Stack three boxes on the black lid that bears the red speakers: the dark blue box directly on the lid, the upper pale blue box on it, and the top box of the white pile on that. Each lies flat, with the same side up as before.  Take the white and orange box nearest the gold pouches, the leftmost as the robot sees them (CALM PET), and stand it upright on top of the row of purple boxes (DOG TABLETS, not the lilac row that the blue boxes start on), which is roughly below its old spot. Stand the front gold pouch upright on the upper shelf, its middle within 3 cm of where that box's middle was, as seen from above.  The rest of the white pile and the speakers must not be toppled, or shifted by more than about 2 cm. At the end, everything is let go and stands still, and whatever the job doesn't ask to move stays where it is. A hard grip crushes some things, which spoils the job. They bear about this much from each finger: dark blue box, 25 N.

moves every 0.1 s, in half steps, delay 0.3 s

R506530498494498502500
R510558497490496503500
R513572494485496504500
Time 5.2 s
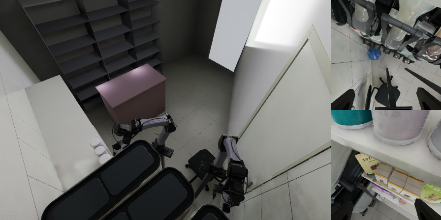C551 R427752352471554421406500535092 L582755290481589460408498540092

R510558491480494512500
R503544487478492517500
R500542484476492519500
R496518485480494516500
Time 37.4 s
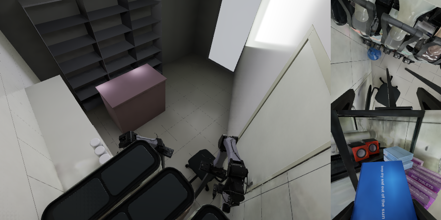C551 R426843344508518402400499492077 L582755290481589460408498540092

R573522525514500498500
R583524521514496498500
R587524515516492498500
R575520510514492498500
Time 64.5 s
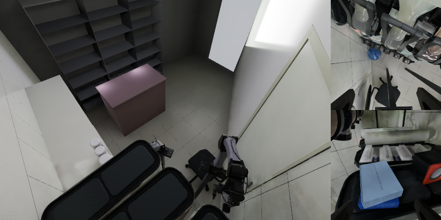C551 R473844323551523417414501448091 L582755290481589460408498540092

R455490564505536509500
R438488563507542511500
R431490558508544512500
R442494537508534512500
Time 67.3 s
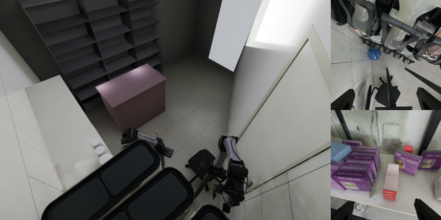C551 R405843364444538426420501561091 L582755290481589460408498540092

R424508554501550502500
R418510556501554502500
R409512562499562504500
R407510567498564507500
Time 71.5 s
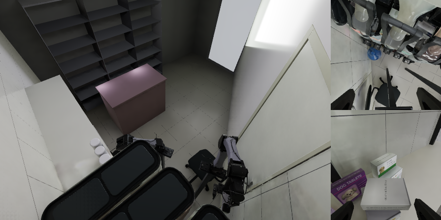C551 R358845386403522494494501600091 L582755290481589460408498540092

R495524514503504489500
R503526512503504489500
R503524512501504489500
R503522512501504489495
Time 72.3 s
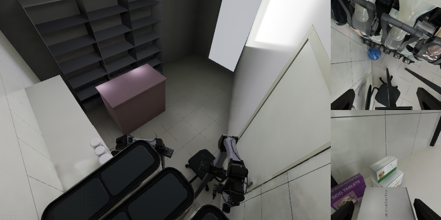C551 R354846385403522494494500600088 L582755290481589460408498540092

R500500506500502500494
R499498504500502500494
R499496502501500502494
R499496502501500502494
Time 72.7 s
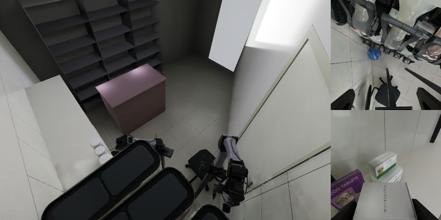C551 R354848386403525495495500600081 L582755290481589460408498540092

R498496501501500502494
R498496501501500502494
R498496499501500502495
R498496499
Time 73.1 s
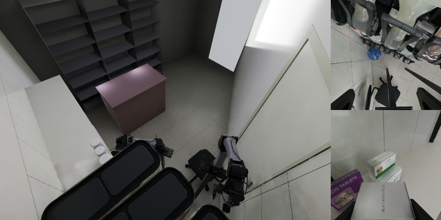C551 R354848386403526496496500600072 L582755290481589460408498540092

R498496499
R500490500500500500507
R500484500
R501466496500498506500
R500448492499498513500
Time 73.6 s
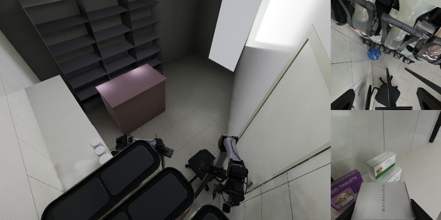C551 R354848386403526496496500600071 L582755290481589460408498540092

R500450492499498513500
R500450492499498513500
R496450493499498513500
R496450493499498513500
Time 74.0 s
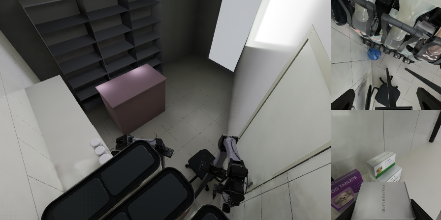C551 R354848387403526496496500600071 L582755290481589460408498540092

R496450493499498513500
R496450493499498513500
R494452493499498511500
R490458494499500511500
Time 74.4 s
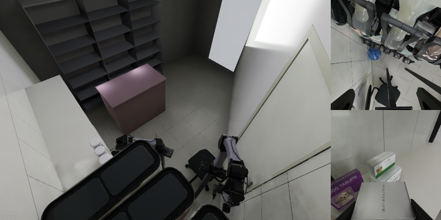C551 R355848387403525496496500600071 L582755290481589460408498540092

R495476495500500506500
hold
R504508499
R504510499
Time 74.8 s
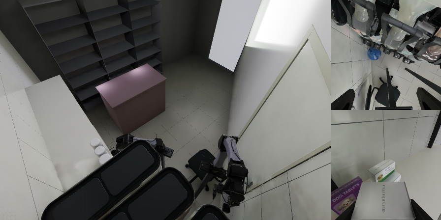C551 R354842386402520496496501600071 L582755290481589460408498540092

R504510499
R502508499
R501508498
R501508498
R501508498
R502508499
R502508499
R502508499
R502508499
R502508499
R502508499
R502508499
R502508499
R502506499
R502506499
R502504499
R500504500
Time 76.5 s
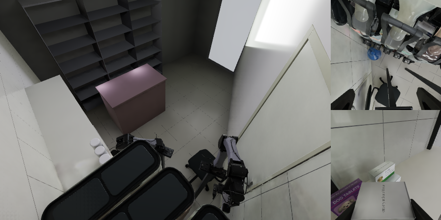C551 R354841386402520496496500600071 L582755290481589460408498540092

hold
R529504507501484496500
R556504514500470494500
R577498510500458492500
R568462512498454501500
R567448494499448504500
R572448476499442504500
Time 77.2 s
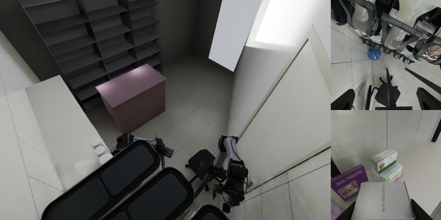C551 R361848387405529490490500599071 L582755290481589460408498540092

R574450461499438504500
R577452456499438504500
R554458462497450505500
R559468459499452502500
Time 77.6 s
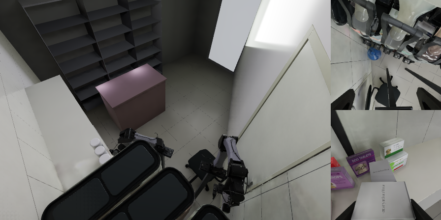C551 R375847390411536471470502595071 L582755290481589460408498540092

R568474454498450501500
R564476462498458501500
R565474459496456501500
R571476456497454503500
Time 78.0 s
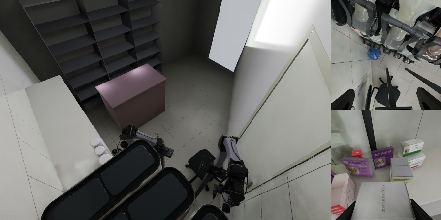C551 R385844385420537452450503586071 L582755290481589460408498540092

R564478462497458503500
R569478456497456503500
R574478453494456502500
R574478453494456502500
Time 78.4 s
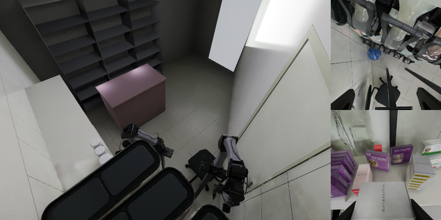C551 R395842379431538439435503576071 L582755290481589460408498540092

R581480449494454502500
R585482447492452502500
R581484449492456500500
R587484447490454501500
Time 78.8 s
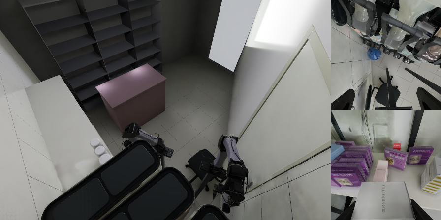C551 R405841374442538428423502563071 L582755290481589460408498540092

R591482446489454499500
R586482449487456499500
R589482448487456499500
R594484449485454498500
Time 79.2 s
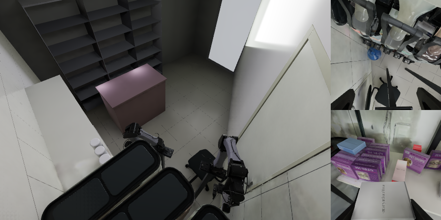C551 R415840368456538419412502548071 L582755290481589460408498540092

R589482453487458497500
R591480452485456498500
R595478453484456496500
R588480459484460494500
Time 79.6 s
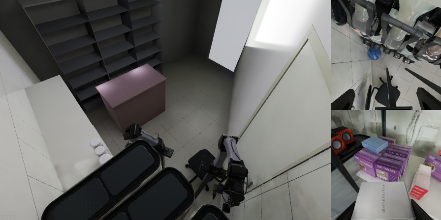C551 R427840361472537411405502531071 L582755290481589460408498540092

R592480456484458494500
R593480454482454495500
R577478462483462492500
R576480460483460490500
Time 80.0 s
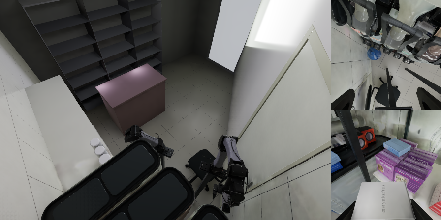C551 R438840354489535407401500512071 L582755290481589460408498540092

R575484456483456490500
R560482463483464490500
R569486464484462486500
R579490464486460479500
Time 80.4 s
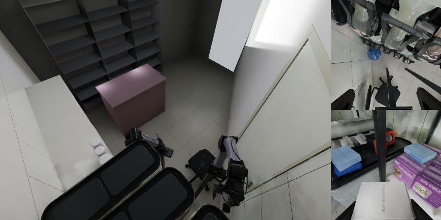C551 R448840348507533406400499492071 L582755290481589460408498540092

R567490471488468478500
R573492465487464477500
R572492461489460476500
R572492445488454478500
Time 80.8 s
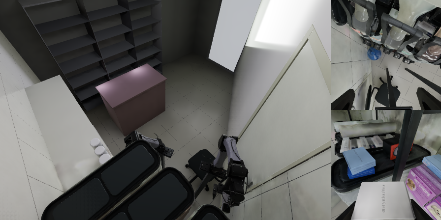C551 R456840340525531408404496472071 L582755290481589460408498540092

R574490438488452480500
R570492445490462480500
R563494451492470479500
R561498465498482478500
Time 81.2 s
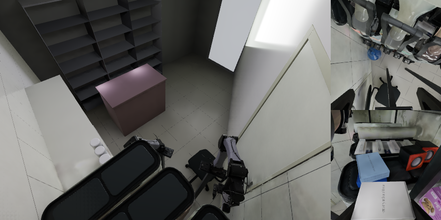C551 R463841332542529414411494455071 L582755290481589460408498540092

R552498471502490479500
R537496484503496481500
R527496486503500482500
R521500486504500484500
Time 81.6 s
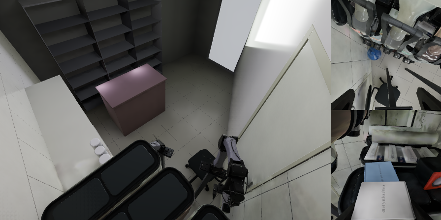C551 R474842322558526423421493439071 L582755290481589460408498540092

R521502486505500486500
R522502490505498486500
R515502496505500488500
R512502497505500488500
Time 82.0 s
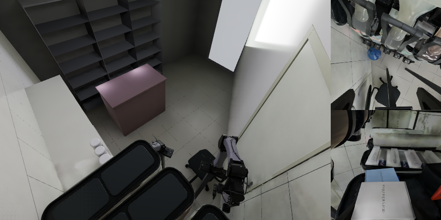C551 R478841319560524424422495438071 L582755290481589460408498540092

R511504495503498489500
R513506494503498489500
R511506495504498491500
R505502496500498494500
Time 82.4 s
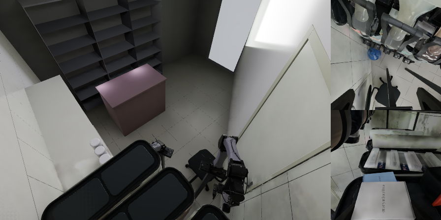C551 R479841316559524423422495438071 L582755290481589460408498540092

R501500498498498494500
R500500500498498494500
R502502501500498492500
R503502503502498491500
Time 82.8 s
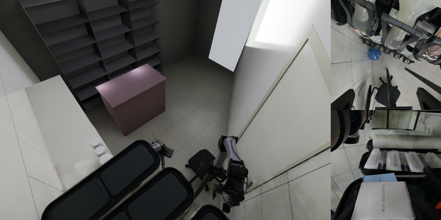C551 R480841315560524423422495438071 L582755290481589460408498540092

R503504503502496491500
R503504503502496491500
R505504505502496491500
R508502508504496491500
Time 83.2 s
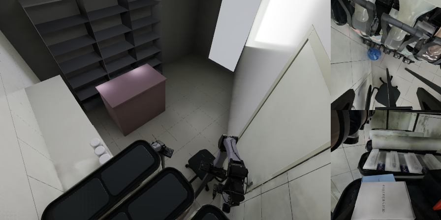C551 R480841315559523423422493438071 L582755290481589460408498540092

R508500508504498493500
R506498507502498493500
R504498505
R503500503
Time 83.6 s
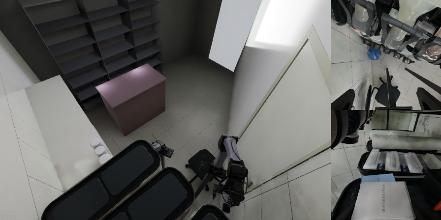C551 R480842315560523423422495437071 L582755290481589460408498540092

hold
hold
hold
R501502502500500500514
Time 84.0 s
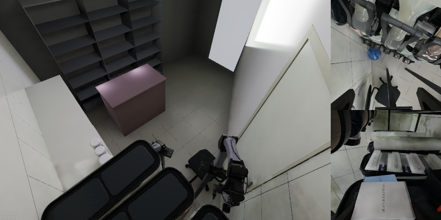C551 R481841315562522424423497436071 L582755290481589460408498540092

R500500500501500502513
R500500500501500502508
hold
hold
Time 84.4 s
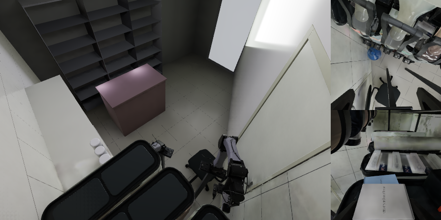C551 R481841315562521424423497436079 L582755290481589460408498540092

hold
hold
R498498499
hold
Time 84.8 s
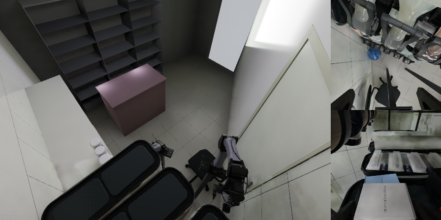C551 R481842316562522425423499436083 L582755290481589460408498540092

R498498499
R498498499
hold
hold
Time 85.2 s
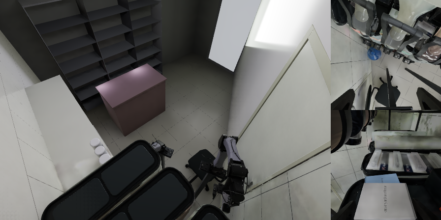C551 R481842316562522425423498436083 L582755290481589460408498540092

hold
hold
hold
hold
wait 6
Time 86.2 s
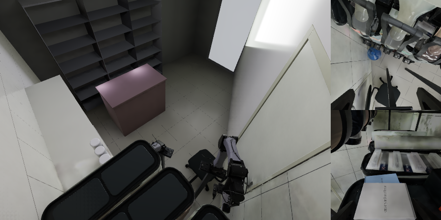C551 R481842316562522425423497436083 L582755290481589460408498540092

hold
R496490516499502498500
R494480533501504496500
R488478541499506496500
R485480542497506497500
R485486544496508495500
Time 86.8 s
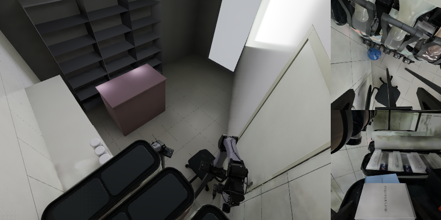C551 R481841317561522424423498437083 L582755290481589460408498540092

R488486547496508495500
R483488552495512495500
R476486554493514496500
R470486556497518497500
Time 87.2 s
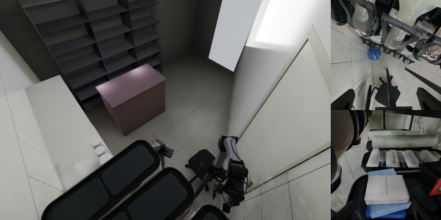C551 R477839322556523421419498442083 L582755290481589460408498540092

R468484559499522496500
R469478552507528496500
R468476548515534494500
R463468539519538495500
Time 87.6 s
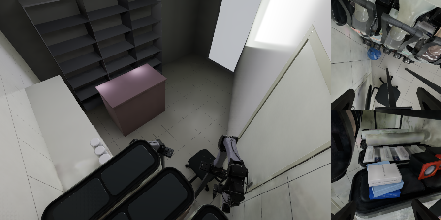C551 R471838331545524414412499453083 L582755290481589460408498540092

R452462530521544494500
R443458520521548494500
R440458516522552490500
R438460509520554488495
